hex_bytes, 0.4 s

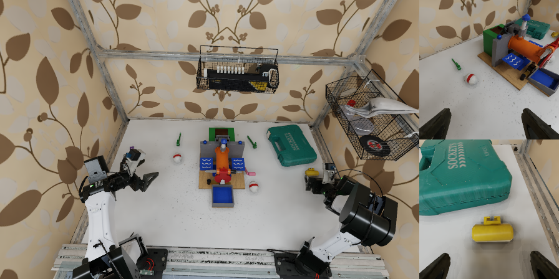R 516 838 464, 2 52 85, 100 2 -4, 92. L -227 664 407, 61 41 68, 75 1 -67, 85. Camera 879, 1 77 64, 100 -1 0

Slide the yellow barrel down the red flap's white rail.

80E80A8008047F980204A80080080080080080015A
